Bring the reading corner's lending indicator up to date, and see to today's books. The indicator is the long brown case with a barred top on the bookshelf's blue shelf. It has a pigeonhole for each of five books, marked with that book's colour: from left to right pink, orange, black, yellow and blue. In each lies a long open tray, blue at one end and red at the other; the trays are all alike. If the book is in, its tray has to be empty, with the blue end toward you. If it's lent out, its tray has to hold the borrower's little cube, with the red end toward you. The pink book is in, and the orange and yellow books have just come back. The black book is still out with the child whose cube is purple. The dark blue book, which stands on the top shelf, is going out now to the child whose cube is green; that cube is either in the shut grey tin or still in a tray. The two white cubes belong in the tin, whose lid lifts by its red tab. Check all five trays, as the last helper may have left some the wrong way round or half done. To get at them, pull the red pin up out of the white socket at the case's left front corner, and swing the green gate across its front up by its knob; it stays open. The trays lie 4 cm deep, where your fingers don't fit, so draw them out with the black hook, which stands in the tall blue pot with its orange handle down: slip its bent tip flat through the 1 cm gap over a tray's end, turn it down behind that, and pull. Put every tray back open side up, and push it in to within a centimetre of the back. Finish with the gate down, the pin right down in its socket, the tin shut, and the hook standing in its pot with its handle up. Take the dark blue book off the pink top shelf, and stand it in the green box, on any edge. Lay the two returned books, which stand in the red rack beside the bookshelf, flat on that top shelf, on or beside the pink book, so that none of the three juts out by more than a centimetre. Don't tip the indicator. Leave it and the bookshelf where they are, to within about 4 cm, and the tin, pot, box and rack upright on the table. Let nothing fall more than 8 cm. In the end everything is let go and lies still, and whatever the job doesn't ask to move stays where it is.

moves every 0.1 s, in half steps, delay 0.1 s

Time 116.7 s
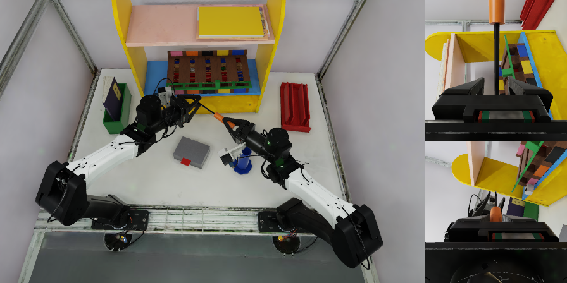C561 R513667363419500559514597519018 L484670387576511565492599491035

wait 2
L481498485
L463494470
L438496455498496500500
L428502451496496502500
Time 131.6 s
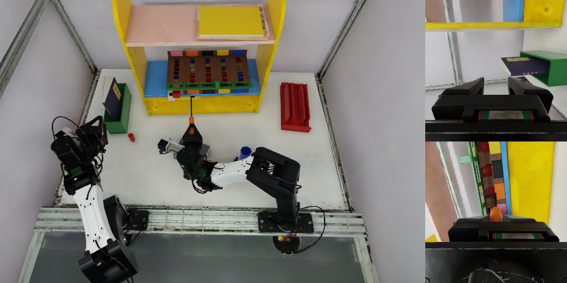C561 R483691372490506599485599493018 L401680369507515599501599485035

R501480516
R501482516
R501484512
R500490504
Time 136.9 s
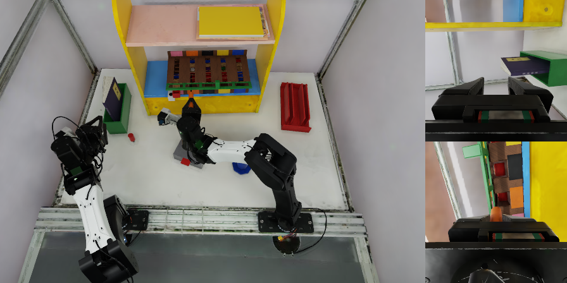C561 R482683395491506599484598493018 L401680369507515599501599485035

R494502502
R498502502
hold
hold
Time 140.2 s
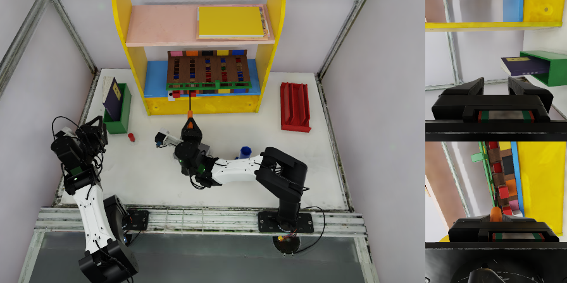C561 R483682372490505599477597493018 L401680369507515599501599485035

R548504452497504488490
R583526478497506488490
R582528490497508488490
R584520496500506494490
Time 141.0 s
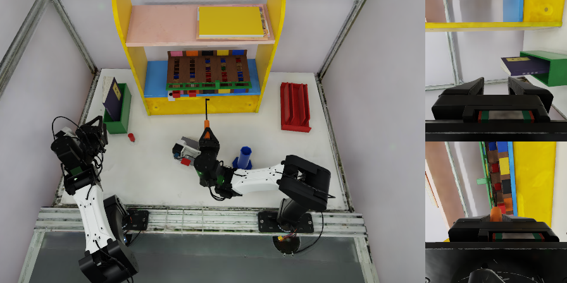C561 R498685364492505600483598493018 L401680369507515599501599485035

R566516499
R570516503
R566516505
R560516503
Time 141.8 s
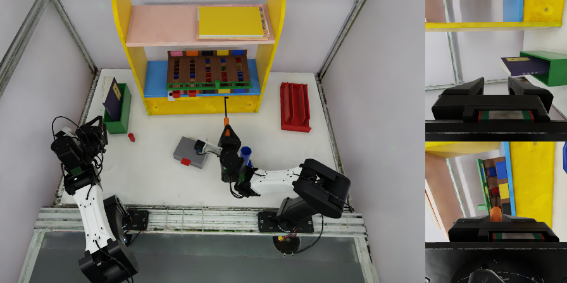C561 R515688368493505600482598494018 L401680369507515599501599485035

R493498518
R493500516
R497500518
R497502516
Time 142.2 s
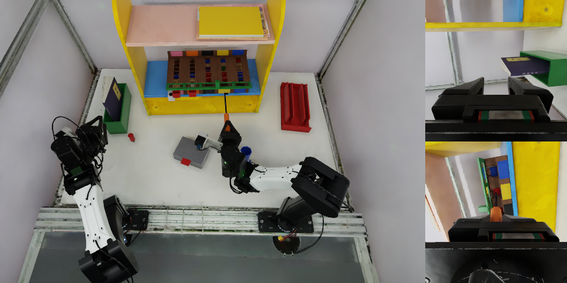C561 R516687373492504600482598494018 L401680369507515599501599485035

R497500516
R497500516
R497500516
R496504510
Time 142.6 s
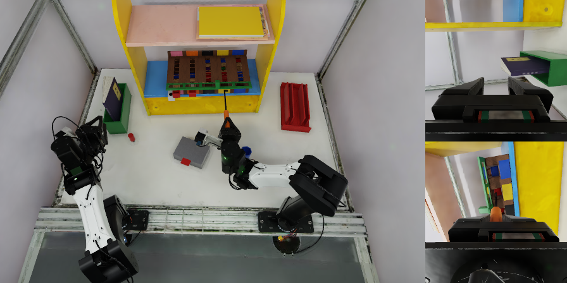C561 R516686376492504600481598494018 L401680369507515599501599485035

R498506504
R498506498
R500506498
R500506498
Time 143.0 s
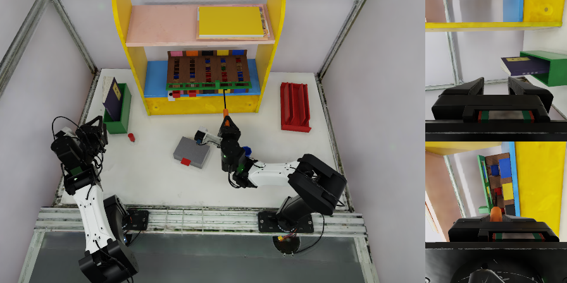C561 R515686377491504600482598494018 L401680369507515599501599485035

R500506498
R500506498
R502506498
R500506498
R502506498
R502504498
R502506498
R502506498
R502506498
R502506498
R502506498
R502506498
R502506498
R502506498
R502504498
R502504498
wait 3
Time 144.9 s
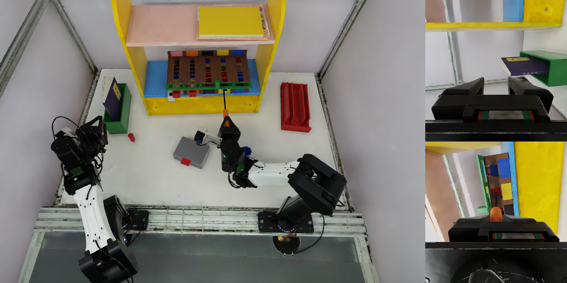C561 R515686377491505599483598494018 L401680369507515599501599485035

R501498518
R500494538
R496486552
R489478557
R484472551
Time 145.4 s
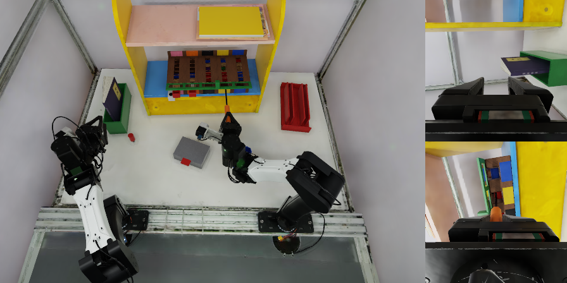C561 R516685382492505600483598493018 L401680369507515599501599485035

R484470549
R488482547
R486484543
R488486539
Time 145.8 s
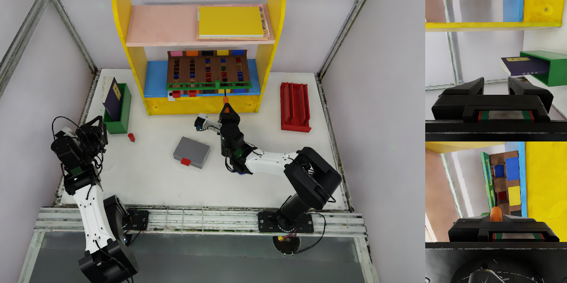C561 R515683390492507599484598492018 L401680369507515599501599485035

R489486527
R491490520
R491494518
R493498520
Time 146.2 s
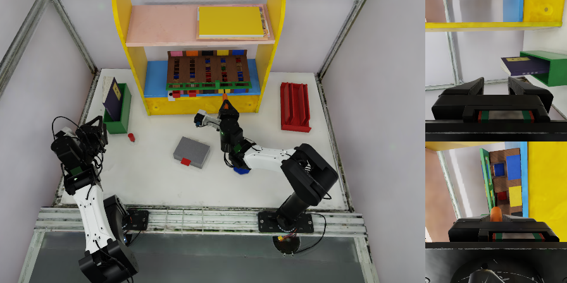C561 R515683393491507599485598491018 L401680369507515599501599485035

R493500520
R493502520
R493502518
R495500514
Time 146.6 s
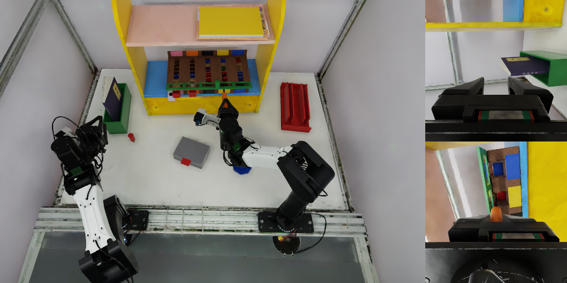C561 R514684395491507599484598492018 L401680369507515599501599485035

R496498508
R496498506
R496498506
R496498506
R496498506
R496498506
R496498506
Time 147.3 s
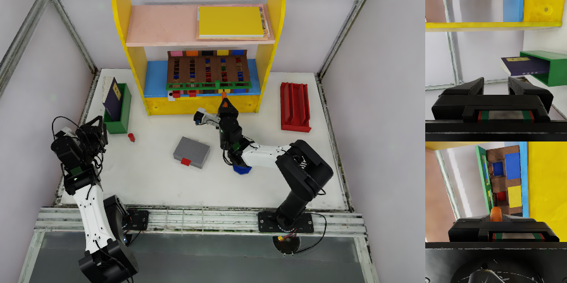C561 R514684396491506599484598492018 L401680369507515599501599485035

R496498504
R498498502
hold
hold
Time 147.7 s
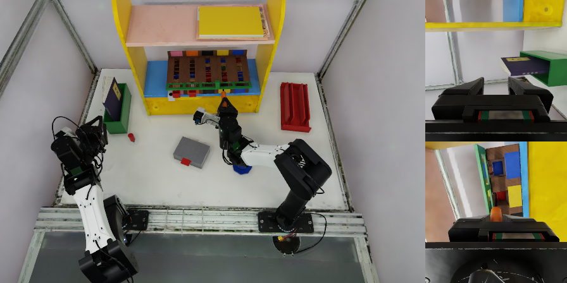C561 R514684397491506599483598493018 L401680369507515599501599485035

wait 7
R500496500500500546490
R500498500498502592490
R500498500498504630490
R500498500497506650490
R501500480497506614490
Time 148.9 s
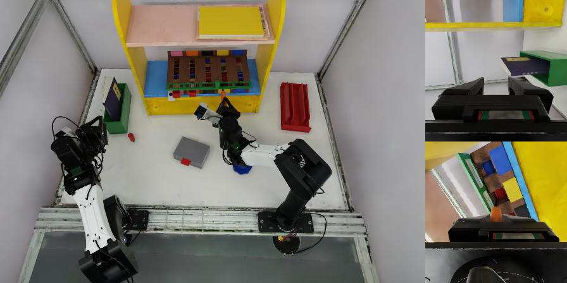C561 R514685397490504599455589492018 L401680369507515599501599485035

R502502458497504574490
R505504438498504544490
R510502419497502532490
R512502413498502534490
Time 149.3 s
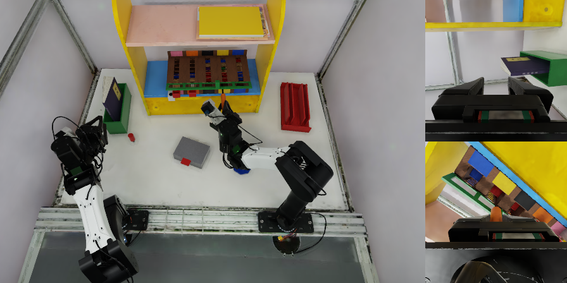C561 R515687394491501600420560493018 L401680369507515599501599485035

R514504415498504538490
R514506423498504542490
R515506431498506544490
R515506441498504542490
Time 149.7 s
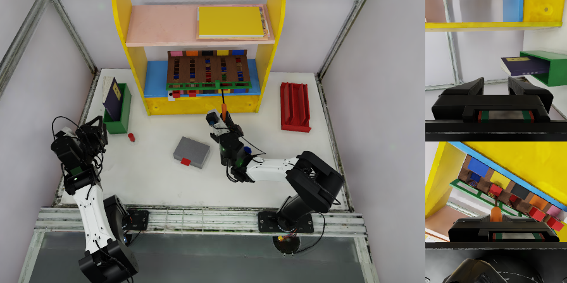C561 R516687380492499600410543493018 L401680369507515599501599485035

R514506449498504538490
R514506459497504532490
R514506465497504526490
R513506475497504516490
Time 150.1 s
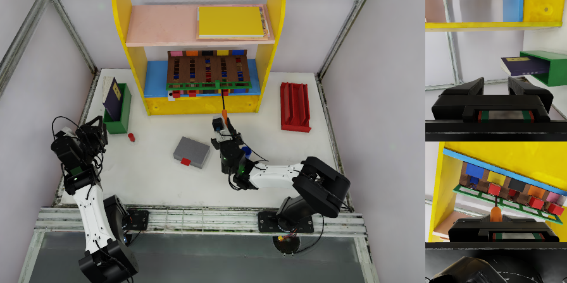C561 R516688374492498600404526493018 L401680369507515599501599485035

R513508481498504508490
R513510487498502456490
R513512487500500410490
R513512487502498370490
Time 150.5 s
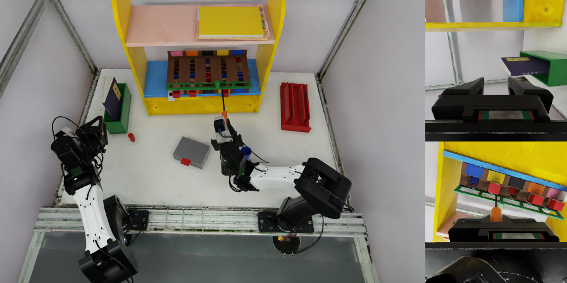C561 R516687373492498600404529493018 L401680369507515599501599485035

R513512487503498350490
R513512487503498340490
R514510489504498336490
R514488489502500378490
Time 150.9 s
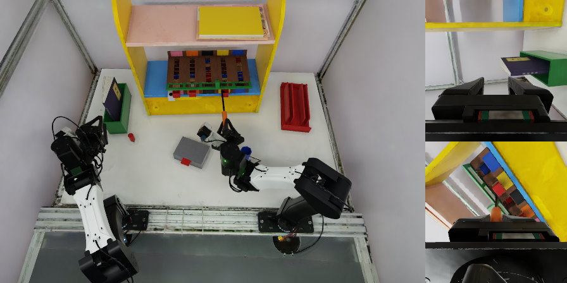C561 R515685373489501599443582493018 L401680369507515599501599485035

R516466489498500422490
R518466459498502458490
R519474433499502478490
R517494433497504486490
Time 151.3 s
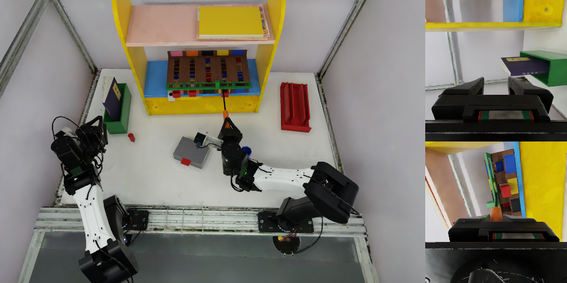C561 R515680370488504599478597494018 L401680369507515599501599485035

R548528460495506486490
R577556486495510486490
R578558496495508486490
R574548505498504492490
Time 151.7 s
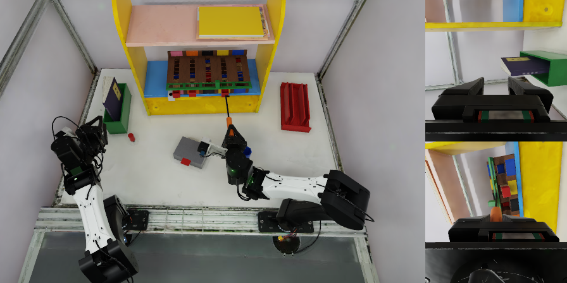C561 R520682364489505599482598493018 L401680369507515599501599485035

R564534509
R556530507
R533516521
R509502530502494502490
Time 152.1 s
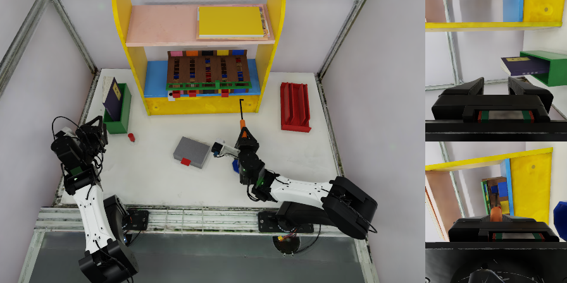C561 R531688366493506600484598493018 L401680369507515599501599485035

R502496534
R495494530
R491484526502494504490
R493482520504496504490
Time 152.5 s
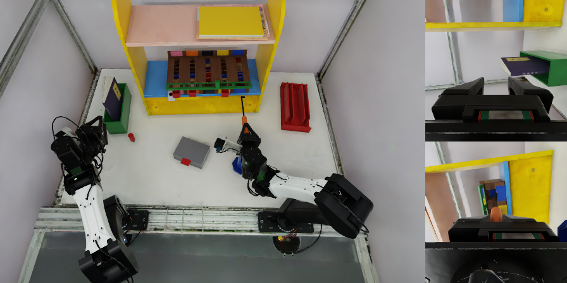C561 R532689372492507599485598492018 L401680369507515599501599485035

R495486518
R497490516
R497490516
R499488516
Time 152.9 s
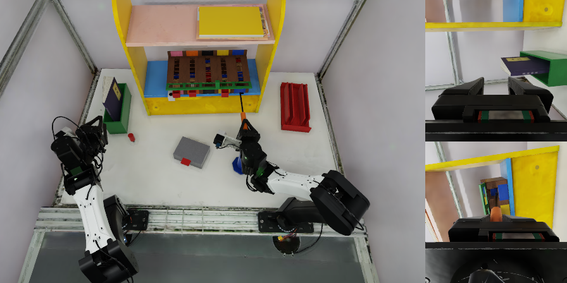C561 R532688375491506599484598492018 L401680369507515599501599485035

R498490510
R500490506
R498492500
R500492500
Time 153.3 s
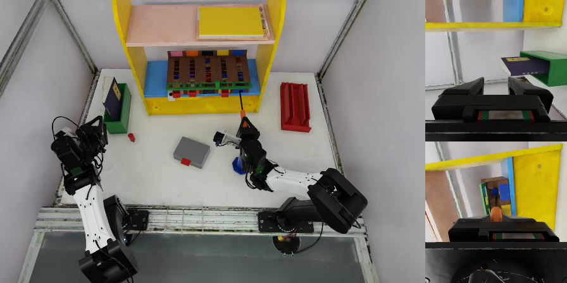C561 R531688377491506599484598492018 L401680369507515599501599485035

R502494500
R502494500
R502494500
R502494500
R502494500
R502494500
R502494500
R502494500
R502494500
R502494500
R501492520
R500490538
R496484550
R492478550
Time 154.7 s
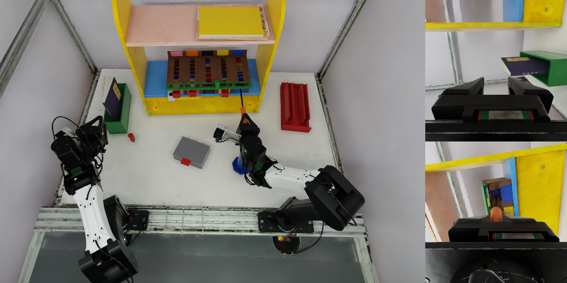C561 R532686381492506600483598493018 L401680369507515599501599485035

R490472547
R490472545
R490484541
R490486537
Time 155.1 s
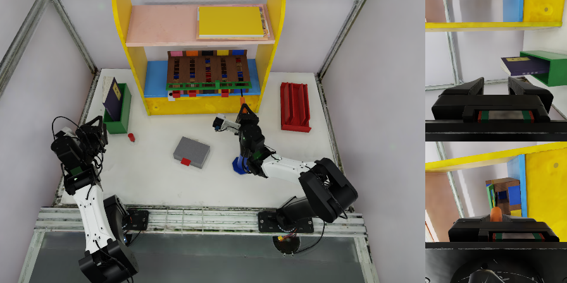C561 R531683390492506600483598493018 L401680369507515599501599485035

R491486530
R493486518
R495492514
R497496512
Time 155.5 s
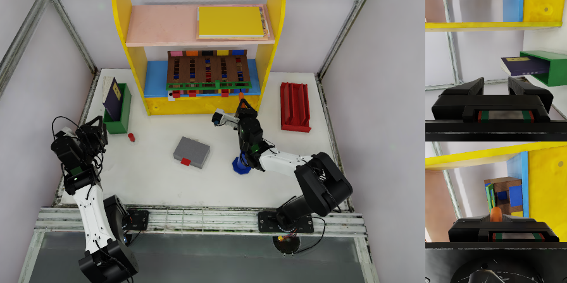C561 R530683394491507599484598492018 L401680369507515599501599485035

R497500514
R499502514
R497504512
R498502510
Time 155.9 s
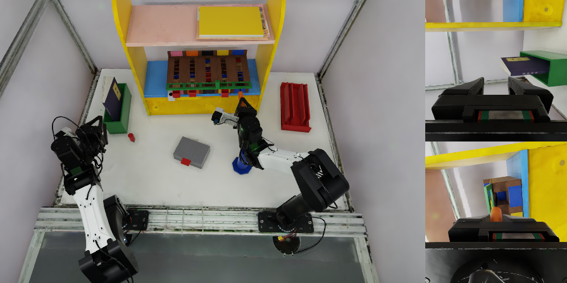C561 R530684396491506599484598492018 L401680369507515599501599485035

R498500506
hold
hold
hold
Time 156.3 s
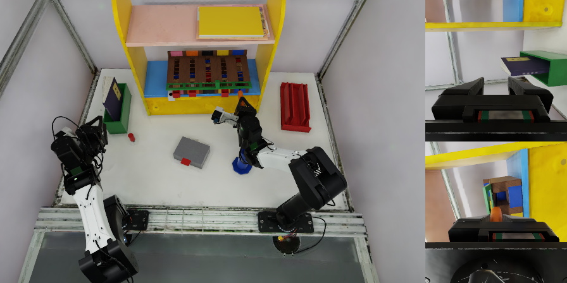C561 R530684397491506599483598493018 L401680369507515599501599485035

R498500500498502546490
R500500500498504592490
R500500500496506630490
R500502500495506650490
R499504480495504614490
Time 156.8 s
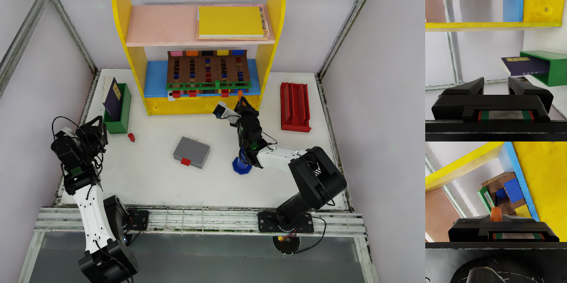C561 R531685397491503600447584493018 L401680369507515599501599485035

R500506458497504574490
R503508436498502544490
R506508420499502530490
R512508415500504534490
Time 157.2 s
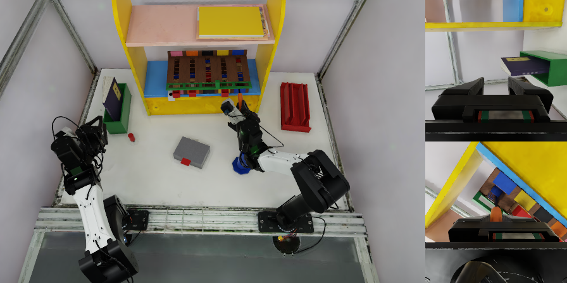C561 R531686393491501600419559492018 L401680369507515599501599485035

R512512415500504538490
R512512423500504544490
R513512431500504546490
R513510445498506544490
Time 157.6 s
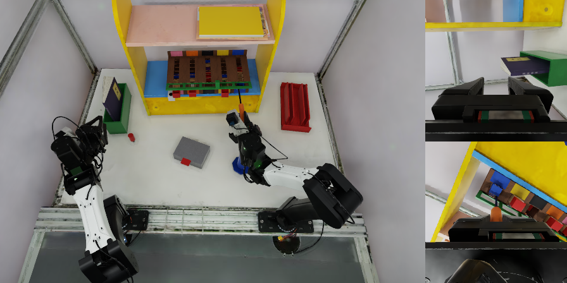C561 R532687381491498600411544493018 L401680369507515599501599485035

R514512451498504540490
R514512461497504532490
R515518467497504524490
R513518477497506514490
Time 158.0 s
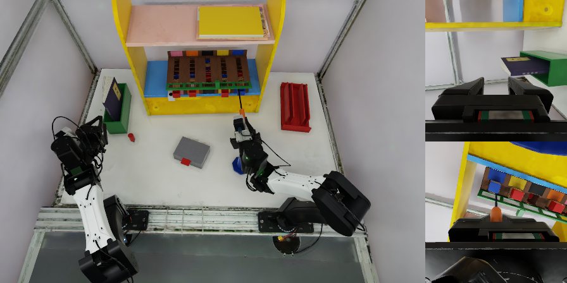C561 R532687374492495600404526493018 L401680369507515599501599485035

R511518483496504508490
R511514487498504460490
R511514487500502412490
R511514487502502372490
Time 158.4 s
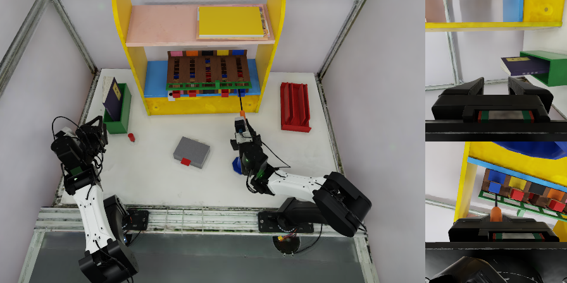C561 R532688373492496600405530494018 L401680369507515599501599485035

R509514488501500352490
R509514488503500342490
R509514488503500338490
R510498490498500380490
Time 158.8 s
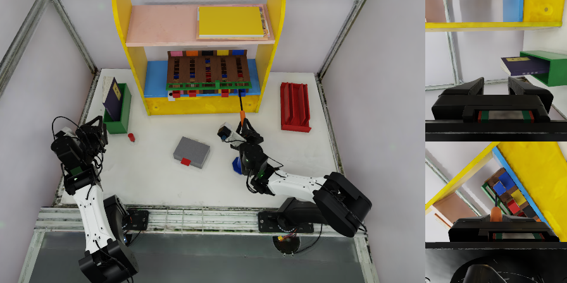C561 R532685373490499600444583495018 L401680369507515599501599485035

R510482494495500424490
R511472471494502458490
R508472452493502476490
R511484435489500486490
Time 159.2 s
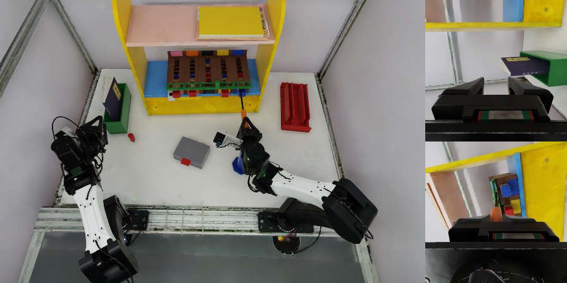C561 R531682372490503599478597495018 L401680369507515599501599485035

R515494431485502489490
R522508449477502487490
R522518463471500485490
R525520473467500485490
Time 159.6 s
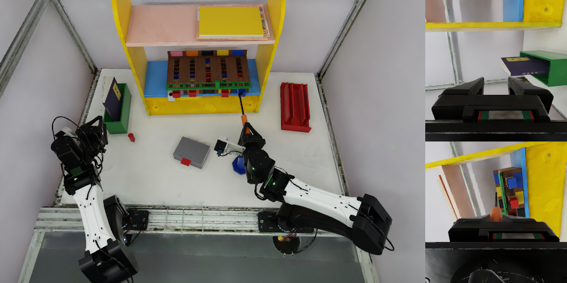C561 R531674362485505599479597492018 L401680369507515599501599485035

R525522471465496486490
R521522467463492486490
R520524463459488486490
R520520459455486486490
